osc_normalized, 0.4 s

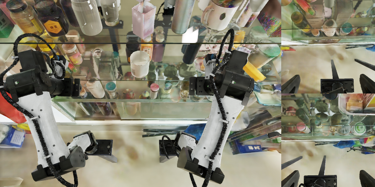R 192 -278 413, 51 -3 -86, -1 -100 3, 94. L 188 272 404, 47 0 -88, -2 -100 -1, 94. Camera -129 -29 951, 47 1 -88, 1 -100 0

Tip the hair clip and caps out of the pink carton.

[0.107, 0.231, 0.192, 0.139, -0.267, 0.174, -1.00, 0.000, 0.000, 0.000, 0.000, 0.000, 0.000, -1.00]
